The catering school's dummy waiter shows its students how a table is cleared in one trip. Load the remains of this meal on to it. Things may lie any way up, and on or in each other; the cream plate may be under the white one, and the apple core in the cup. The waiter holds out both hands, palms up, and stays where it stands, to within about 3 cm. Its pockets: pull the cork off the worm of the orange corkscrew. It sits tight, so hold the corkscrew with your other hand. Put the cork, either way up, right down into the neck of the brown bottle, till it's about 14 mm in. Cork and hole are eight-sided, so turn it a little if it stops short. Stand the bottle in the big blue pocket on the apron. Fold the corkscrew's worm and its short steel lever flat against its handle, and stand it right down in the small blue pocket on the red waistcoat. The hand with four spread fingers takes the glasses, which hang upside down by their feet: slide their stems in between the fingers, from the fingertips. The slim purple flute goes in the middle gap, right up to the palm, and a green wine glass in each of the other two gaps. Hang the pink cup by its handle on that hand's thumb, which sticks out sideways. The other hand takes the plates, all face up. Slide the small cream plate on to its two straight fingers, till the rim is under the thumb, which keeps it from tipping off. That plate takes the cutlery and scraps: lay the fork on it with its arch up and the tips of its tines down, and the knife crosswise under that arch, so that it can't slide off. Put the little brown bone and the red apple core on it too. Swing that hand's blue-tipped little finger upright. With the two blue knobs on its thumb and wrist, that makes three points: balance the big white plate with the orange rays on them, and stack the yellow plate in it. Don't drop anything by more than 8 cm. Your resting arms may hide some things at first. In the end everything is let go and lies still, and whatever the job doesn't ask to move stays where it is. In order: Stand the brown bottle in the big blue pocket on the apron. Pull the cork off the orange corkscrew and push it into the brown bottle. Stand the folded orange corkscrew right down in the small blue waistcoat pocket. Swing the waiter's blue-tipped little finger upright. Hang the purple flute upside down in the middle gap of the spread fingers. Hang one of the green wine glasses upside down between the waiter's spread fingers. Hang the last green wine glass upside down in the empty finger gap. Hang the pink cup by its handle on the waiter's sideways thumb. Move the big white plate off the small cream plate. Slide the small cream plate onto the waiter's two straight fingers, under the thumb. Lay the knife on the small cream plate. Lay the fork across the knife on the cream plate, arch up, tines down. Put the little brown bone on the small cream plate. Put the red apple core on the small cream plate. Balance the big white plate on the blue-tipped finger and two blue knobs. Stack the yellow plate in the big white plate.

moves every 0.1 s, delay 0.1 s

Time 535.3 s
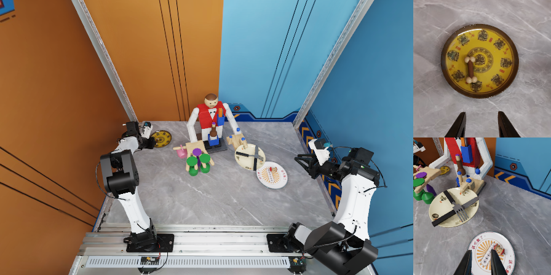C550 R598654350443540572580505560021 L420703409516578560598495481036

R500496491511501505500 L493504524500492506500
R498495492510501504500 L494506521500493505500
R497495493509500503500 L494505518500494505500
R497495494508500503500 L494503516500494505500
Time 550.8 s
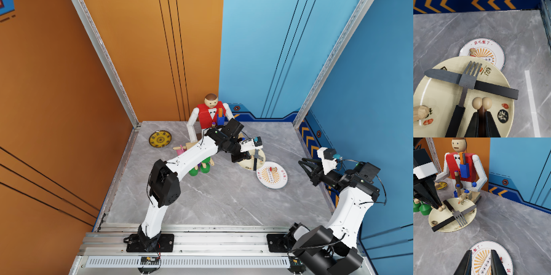C550 R600653346445524580583502556021 L551670361572570504499506400009

hold
hold
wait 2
L500505500
L500508500
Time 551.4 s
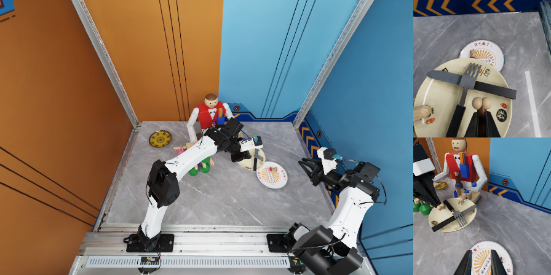C550 R600653346445524580583502556021 L551669360572569504499507400009

L501508500500500501492
L501506501
L502506501
L501508502501500501492
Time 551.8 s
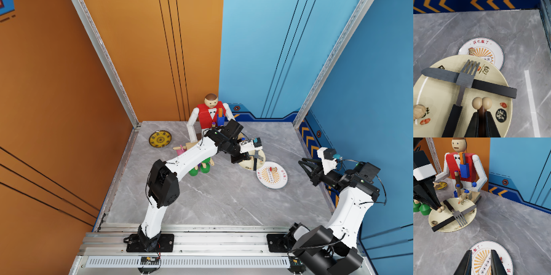C550 R600653346445524580583502556021 L551671360572570503499506400009

L501509501
L502508502501500502492
L501509502
L501511502
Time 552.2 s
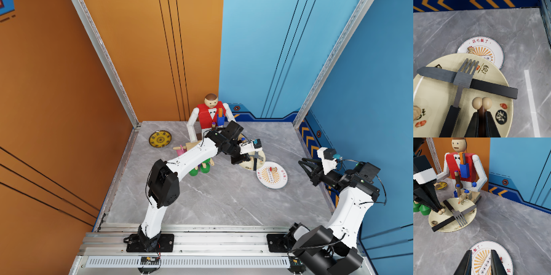C550 R600653346445524580583502556021 L551673360571570503499506400009

L500514503
L500515503
L500513504
L501512504
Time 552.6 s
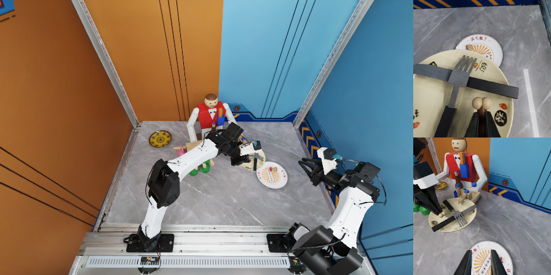C550 R600653346445524580583502556021 L551676359571571502498505400009

L501511504
L500509504
L501505504
L500503504
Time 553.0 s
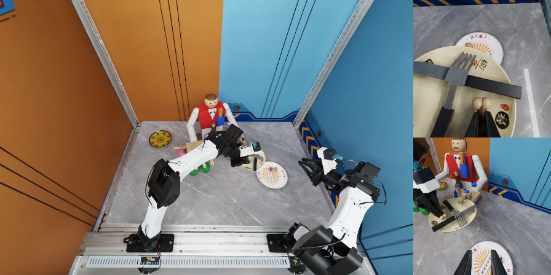C550 R600653346445524580583502556021 L551678359571571502498505400009

L500504503
L500504503
L500504503
L499504503
L499504503
L499504503
L500504503
L500504503
L499504503
L499504503
L500504503
L500504503
L500504503
L499504503
L499504503
L500504502
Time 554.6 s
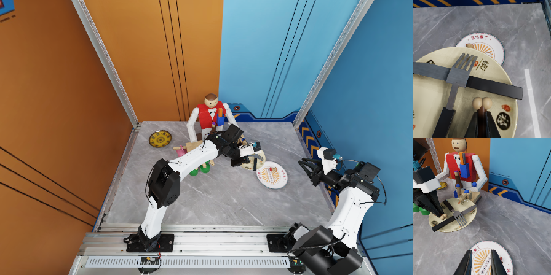C550 R600653346445524580583502556021 L551678360571571503499505400009

L500504502
L500504502
L500504502
L500504502
L500503502
L500503501
L500503501500500501514
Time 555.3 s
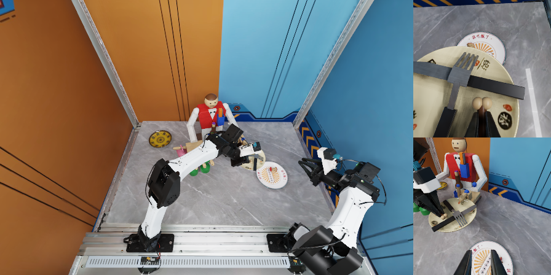C550 R600653346445524580583502556021 L551678360570571504499506400009

L500503501500500501508
L500503501500500501506
L500503500
L500503500
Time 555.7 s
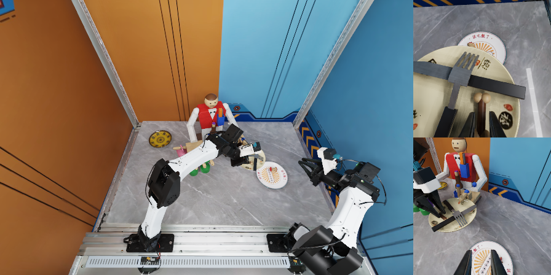C550 R600653346445524580583502556021 L551678360570571504499507400017

L500503500
L500503500
L493495500
L486488499
L474476498
L465463497
L470465498
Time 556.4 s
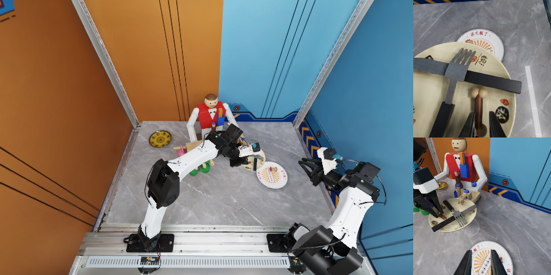C550 R600653346445524580583502556021 L549677359569573503498507400017

L480473498
L492485496
L497493496
L498493497
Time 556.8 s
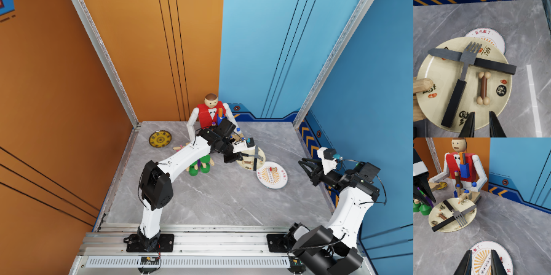C550 R600653346445524580583502556021 L542671360569572505500508400017

L498492498
L499492498
L499492498
L499492498
L499492498
L499492498
L499492498
L499492498
L499492499
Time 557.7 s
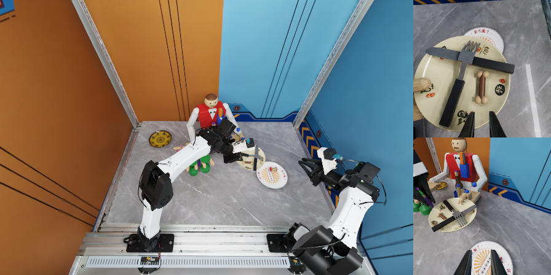C550 R600653346445524580583502556021 L542671360569573505499507400017

L499492499
L499492499
L500492499
L500492499
L500492499
L500492499
L499492500
L499492500
L500494499
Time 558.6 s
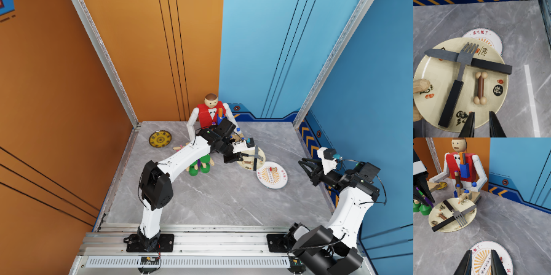C550 R600653346445524580583502556021 L542670359569572504498507400017

L499496499
L499497500
L499496500
R500508504498497496500 L485491501499498497500
R500515507497494492500 L472485503498496496500
R500522510495492489500 L459481504498494495500
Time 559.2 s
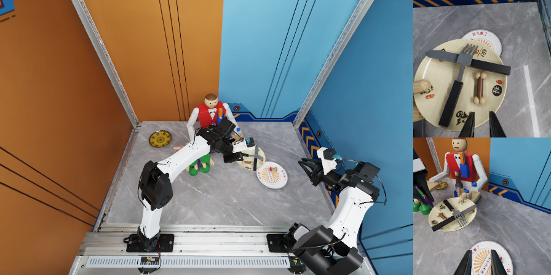C550 R600654346444525579582502557021 L541669359570571503499506400017

R501523511494491486500 L455480504498493494500
R502522511495490484500 L455484499498494494500
R503522510495490484500 L458489496498494495500
R503524510495490484523 L459492495499494495500
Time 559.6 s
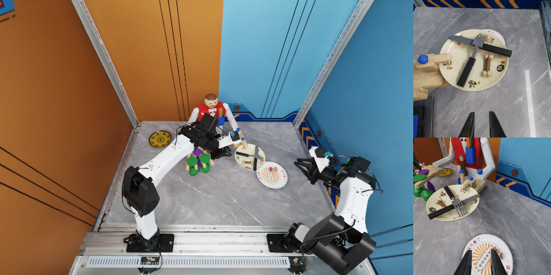C550 R600661350439535571576499565021 L526662361573567509508505400017

R502525509494490484523 L459492495500493494500
R503525510494490484512 L458493495500492494500
R504525511494490484500 L458493495501491494500
R504525511494490484500 L459495495501490494500
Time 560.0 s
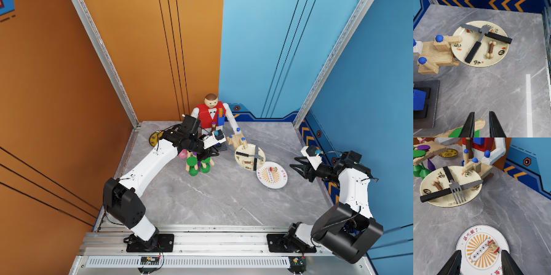C550 R599668353437546562568494573043 L512658359575564516517504402017

R504525510494489485500 L459497494501490494500
R505525510494489485500 L459499494501489494500
R505525511493489485500 L458501495502488493500
R504526510493489485500 L458502495502487493500
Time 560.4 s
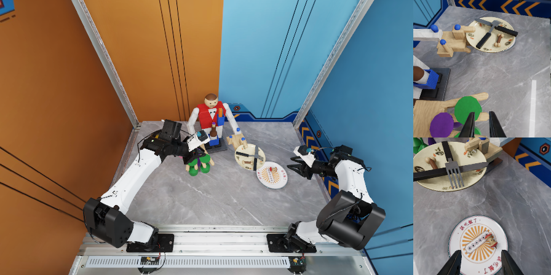C550 R600676357437557552558490581043 L497656357576559527529506404017

R504518506495492489500 L473502497501491494500
R505518506495492489500 L474501499501491494500
R505520507494492488500 L470503499501490493500
R503523510493489487500 L460507497501487493500
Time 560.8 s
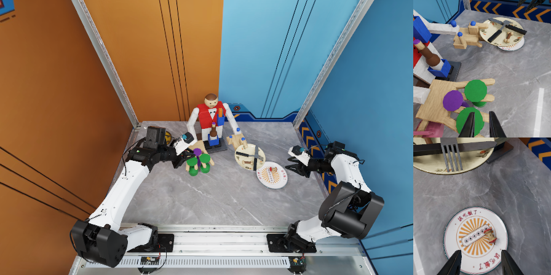C550 R600681360438565544550489586043 L486655355575554538540507409017

R503526509493489487500 L456504496502486492500
R504526508493489486500 L459502496503488492500
R504526508493489486500 L459503497503488491500
R504518506495492489500 L475505498502493493500
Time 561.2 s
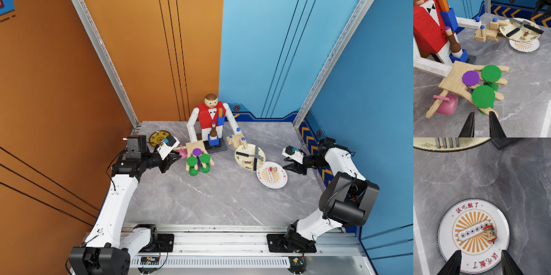C550 R599689363441574533539490592043 L471655354571547552556507418017

R505518506495491489500 L475505496502494494500
R505520506495491488500 L472503495503494494500
R504523508494489487500 L461503494503491493500
R503519504494492490500 L473505494502494494500
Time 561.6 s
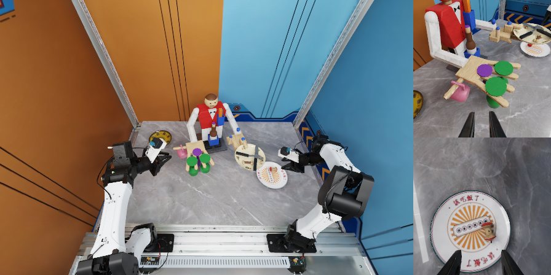C550 R599694365446580525529490595043 L459655353567541562566507425017

R504519504494492490500 L476505491501496494500
R504518505495491489500 L474505489502496493500
R503520506494489488500 L466505489502493492500
R503518503494491490500 L477506490501496493500
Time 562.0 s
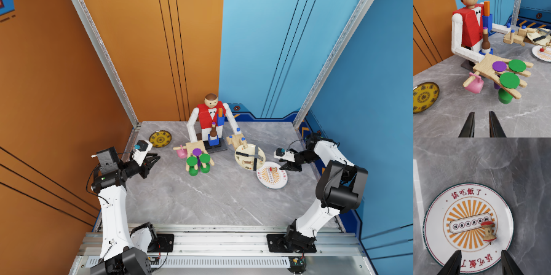C550 R599699367451585517520492598043 L448654352561535571574507433017

R504516502495493490500 L485505489501498493500
R505513500495494491500 L487504490501498493500
R504512502496494491500 L485504491501497493500
R503512502496494492500 L487505492500498493500
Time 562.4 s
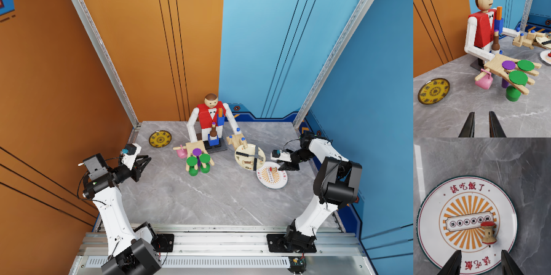C550 R598703368456589511513494599043 L440653349557530577579507439017

R503511501496495493500 L491505493500499493500
R504510501497496494500 L493505495499500493500
R504508502497496494500 L494504496500500494500
R504508502497496495500 L493503497500499494500
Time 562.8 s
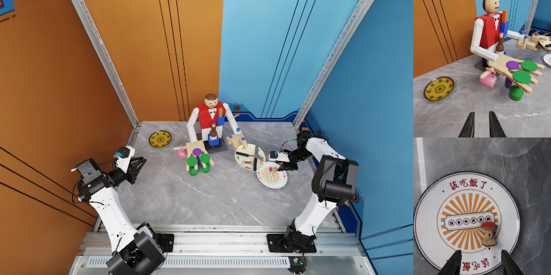C550 R598705369460591508509495599043 L436653347555527579581505441017

R503508502497496495500 L492502497500499495500
R503508501497496495500 L493501497500499495500
R503506500497497496500 L496502498499500495500
R503505500498498496500 L498501498499500496500
